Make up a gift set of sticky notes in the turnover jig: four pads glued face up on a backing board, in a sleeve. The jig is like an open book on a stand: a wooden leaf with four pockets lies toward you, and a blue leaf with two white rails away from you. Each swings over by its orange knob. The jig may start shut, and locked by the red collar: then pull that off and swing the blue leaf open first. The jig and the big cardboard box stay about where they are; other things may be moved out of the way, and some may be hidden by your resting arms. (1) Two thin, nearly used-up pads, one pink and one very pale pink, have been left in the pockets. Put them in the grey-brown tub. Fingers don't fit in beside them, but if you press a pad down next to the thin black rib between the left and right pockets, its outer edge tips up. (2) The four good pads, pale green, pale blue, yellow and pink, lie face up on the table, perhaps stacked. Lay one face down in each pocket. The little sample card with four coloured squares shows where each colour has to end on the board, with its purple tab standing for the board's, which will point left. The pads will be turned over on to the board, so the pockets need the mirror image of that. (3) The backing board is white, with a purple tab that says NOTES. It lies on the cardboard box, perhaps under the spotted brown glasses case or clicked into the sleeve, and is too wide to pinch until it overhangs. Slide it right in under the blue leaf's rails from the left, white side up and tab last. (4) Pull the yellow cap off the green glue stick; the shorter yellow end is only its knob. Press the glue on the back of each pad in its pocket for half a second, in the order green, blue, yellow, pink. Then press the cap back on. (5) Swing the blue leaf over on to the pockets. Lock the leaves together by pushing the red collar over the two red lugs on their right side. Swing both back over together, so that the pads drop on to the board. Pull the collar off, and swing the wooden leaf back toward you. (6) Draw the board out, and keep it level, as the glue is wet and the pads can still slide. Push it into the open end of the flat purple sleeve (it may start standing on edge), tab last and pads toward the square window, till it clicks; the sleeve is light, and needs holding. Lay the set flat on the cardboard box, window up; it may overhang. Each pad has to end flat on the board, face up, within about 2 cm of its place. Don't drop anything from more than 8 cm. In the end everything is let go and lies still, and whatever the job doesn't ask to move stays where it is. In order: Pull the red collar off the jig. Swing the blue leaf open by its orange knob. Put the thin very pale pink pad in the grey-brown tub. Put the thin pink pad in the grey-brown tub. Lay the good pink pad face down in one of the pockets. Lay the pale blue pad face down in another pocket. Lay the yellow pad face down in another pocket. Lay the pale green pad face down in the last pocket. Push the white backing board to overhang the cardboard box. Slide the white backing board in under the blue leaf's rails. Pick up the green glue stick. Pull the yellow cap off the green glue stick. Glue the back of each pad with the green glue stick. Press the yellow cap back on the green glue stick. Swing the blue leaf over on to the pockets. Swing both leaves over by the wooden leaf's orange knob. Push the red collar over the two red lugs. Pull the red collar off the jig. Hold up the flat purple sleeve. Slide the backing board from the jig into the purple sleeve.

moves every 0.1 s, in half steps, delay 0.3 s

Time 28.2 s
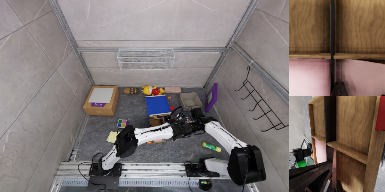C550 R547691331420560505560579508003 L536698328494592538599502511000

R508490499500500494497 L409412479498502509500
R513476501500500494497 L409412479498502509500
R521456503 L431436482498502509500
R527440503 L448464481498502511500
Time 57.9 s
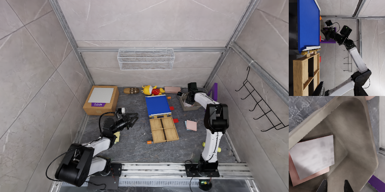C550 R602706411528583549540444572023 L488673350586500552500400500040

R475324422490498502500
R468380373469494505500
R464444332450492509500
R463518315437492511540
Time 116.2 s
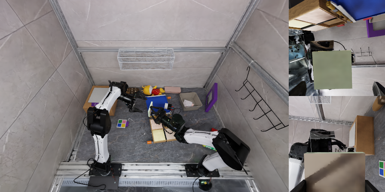C550 R511664357425500566507599508076 L498663365590538477531481593093

R580616485457500374490 L439534569601538522460
R589640475451492368490 L432538576599540527460
R593642467450484370490 L430538579602544529460
R595644462446476374490 L423536587603546535460
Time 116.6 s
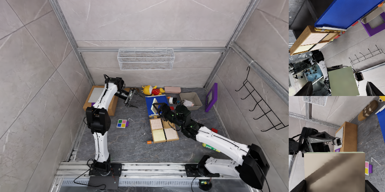C550 R517655356432527568541591506076 L491663372584551485545448573064

R601640456444470379490 L420536590602548539476
R601630453442464387490 L415534596600552543494
R599618451443460396490 L411534600599554548500
R587596456451466419490 L404534602597556554500
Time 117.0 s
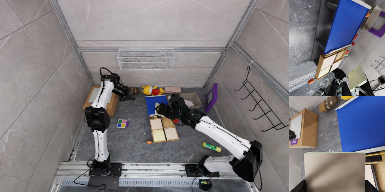C550 R526666355455570555583556497076 L481667382575566497563430534004

R571574459461472439490 L399534603593556558500
R553550467472482459490 L393530606590556564500
R536532478481490473490 L388528609588558570500
R526524486488496481490 L382526609583558576500
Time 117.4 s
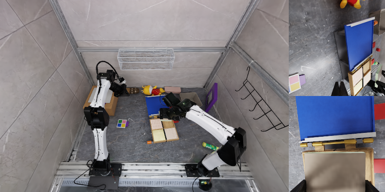C550 R536679352483593532599516505076 L469670395561578513579440486000

R523524489491500484490 L376524612580558579500
R521524492491502486490 L369520611575558585500
R518522492491502486490 L364516609569556591500
R515520492491502489490 L359520602561554597500
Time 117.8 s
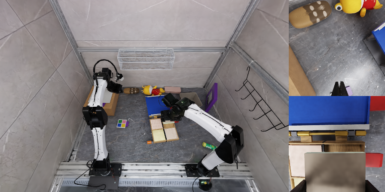C550 R539681350490596525599508511076 L454674406543585530583477448000

R511514494494502492490 L354522598553552600500
R507506498 L353518591545550604500
L350508588540546605500
L367512580531538594500
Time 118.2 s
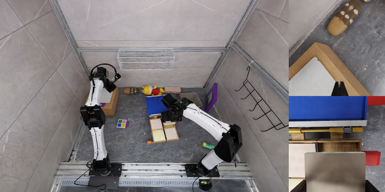C550 R541684349495597522599503510076 L436677418519586548565525428000

L384518574525530583500
L419520570519520560500
L447526566514514542500
L467526562510508525500
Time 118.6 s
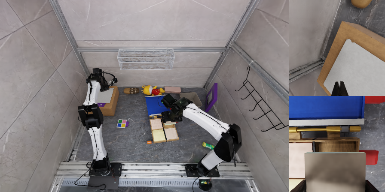C550 R542684348496598522599502510076 L419678426497581559534556424000

L475520558509504516500
L482510556512502511500
L486508549510500509500
L488510543509500508500
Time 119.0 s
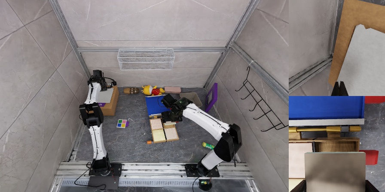C550 R542684348496598522599502510076 L411684433486577562513563424000

L489514536507500507500
L487512526506500505500
L488508519504500504500
L488502519506500505500
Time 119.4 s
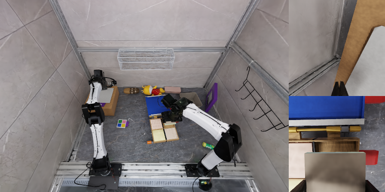C550 R542684348496598522599502510076 L409686439484575564512566426000

L491498519506500505500
L490500518506500505500
L490502518506500505500
L491504513504500504500
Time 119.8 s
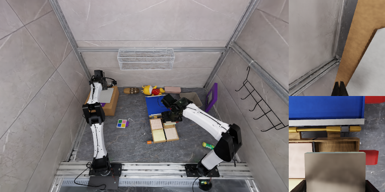C550 R542684348496598522599502510076 L409688440484575564512566426000

L494500513
L496494510
L499490507
L500492503
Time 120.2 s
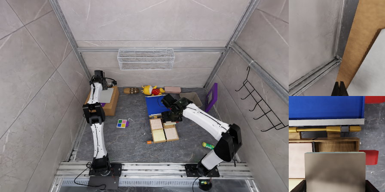C550 R542684348496598522600502510076 L409689441483575564511566426000

L499494501
hold
hold
hold
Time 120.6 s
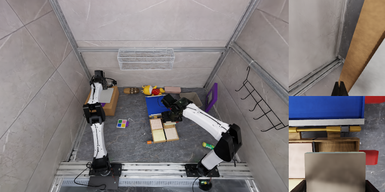C550 R542684348496598522600502510076 L408689442482573566510568427000

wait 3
R500508500
R500516500501500501490
R501534501504500501490
R501550501507500501490
R500542506509500502490
R496526510512500505490
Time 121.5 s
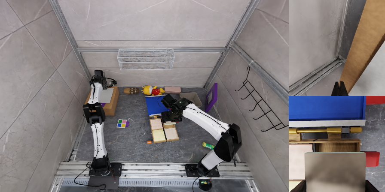C550 R542685349496597522599502510076 L408688443482573566510568427000

R494510516512500505490
R498510511509500502490
R498500514507498501490
R500500516
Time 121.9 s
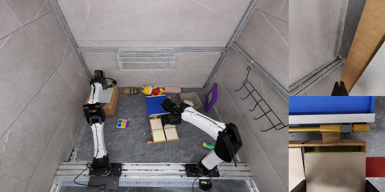C550 R542693348496598522600501510076 L408688443482573566510568427000

R499498513
R499498510
R501498508
R501496508
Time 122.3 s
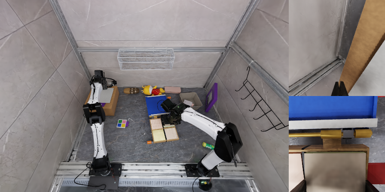C550 R542695350495597524600503509076 L408688442482573566510568427000

R501496508
R501496508
R501496508503498500518
R499496507503500500518
R499496507503500500516
hold
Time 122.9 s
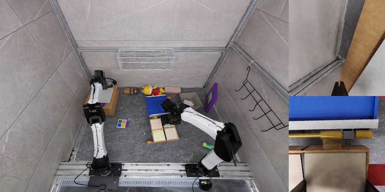C550 R542695350495597524599502510076 L408688442482573566510568427000

R500488497
R500478497
R501452490500498500500
R503434481500496500500
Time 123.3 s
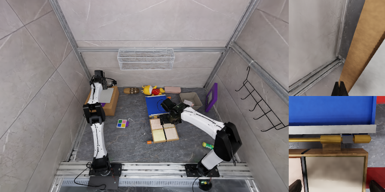C550 R542695351495597526599502510092 L408688442482573566510568427000

R502410446508480499500
R502392413516466500500
R501376381526452501500
R501374370530446502500
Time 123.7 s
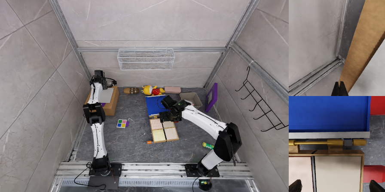C550 R541688353494596528599503511092 L408688442482573566510568427000

R506408393524454500500
R511444419514466496500
R510480455504482493500
R508496475501490493500
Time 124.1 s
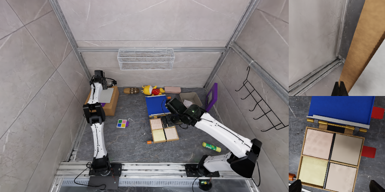C550 R538667338481589541594504534092 L408688442482573566510568427000

R506498484498494496500
R505498486
R503498487
R502498489
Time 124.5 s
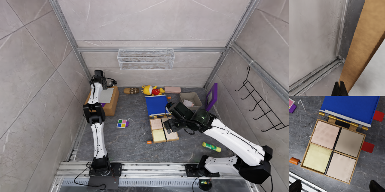C550 R539663332479588543590500544092 L408688442482573566510568427000

R501496490
R499496492
R501496493
R501496496
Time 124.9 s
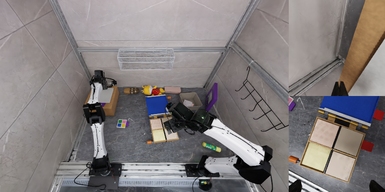C550 R540663331480589542590500544092 L408688442482573566510568427000

hold
hold
hold
hold
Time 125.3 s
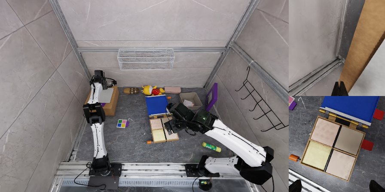C550 R540662330479588542589500545092 L408688442482573566510568427000

hold
R490504518500496503500 L500506500
R482504535500490503500 L497512500
R461508580503474508500 L493528502
R441510624505462512500 L490542502
R423510653512448519500 L493536502
R409508663520438523500 L492520503
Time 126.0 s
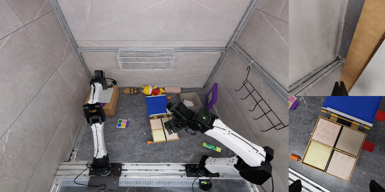C550 R540662330478588541588501547092 L408689442482573566510568427000

R406502660530432527500 L492506503506502502500
R406494657537432527500 L493512496
R423490624537444525500 L493512486
R438486594532456521500 L492512479
